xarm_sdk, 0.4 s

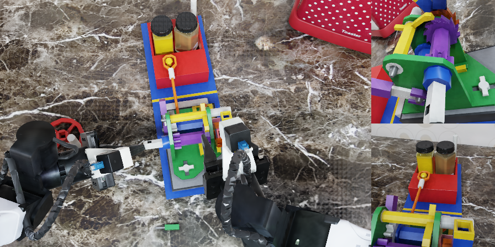R 233 -54 175, 91 28 -30, 28 -96 -5, 45. L 237 92 109, 35 -89 -29, -89 -22 -41, 0. Camera 1 -2 853, 36 1 -93, 0 -100 -1
right.set_servo_cartesian([232.7, -54.1, 175.1, -171.2, -72.2, 8.0])
right.set_gripper_position(401)
left.set_servo_cartesian([236.7, 92.4, 108.7, -125.5, -60.1, -126.8])
left.set_gripper_position(0)

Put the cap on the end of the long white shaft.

right.set_servo_cartesian([221.4, -76.6, 150.0, -217.5, -50.0, 63.1])
left.set_servo_cartesian([236.9, 92.6, 108.8, -125.4, -60.0, -126.9])
